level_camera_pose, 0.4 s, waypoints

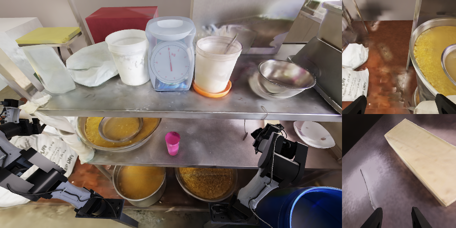R 520 738 490, 46 58 67, 59 36 -72, 39. L -621 486 413, 2 53 85, 100 1 -3, 92. Camera 810, -2 74 67, 100 3 0
R630684372546558567559536428039 L345621353502553585600501497092

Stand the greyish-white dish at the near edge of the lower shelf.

R656674365552557563510569429046
